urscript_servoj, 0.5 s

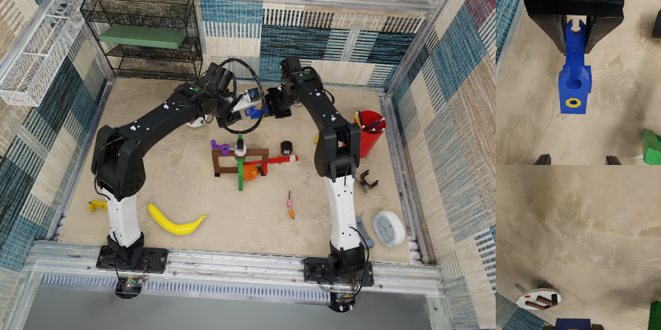R joints 18 138 130 -59 -24 87, 508 -69 112, 20 49 -85, -86 -32 -39, 22. L joints -31 110 98 -39 7 42, 434 26 188, 47 -42 -78, -87 -35 -34, 33. Camera -184 -28 946, 49 1 -87, 6 -100 2
servoj([0.3111, 2.4008, 2.2667, -1.0292, -0.4104, 1.5209]) # right
rq_move(193) # right
servoj([-0.5399, 1.9209, 1.7095, -0.6743, 0.1143, 0.7264]) # left
rq_move(161) # left

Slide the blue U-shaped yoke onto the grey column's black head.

servoj([0.3149, 2.4529, 2.2830, -0.9747, -0.4299, 1.5645]) # right
rq_move(255) # right
servoj([-0.5283, 1.9802, 1.7336, -0.6001, 0.1354, 0.7996]) # left
rq_move(159) # left
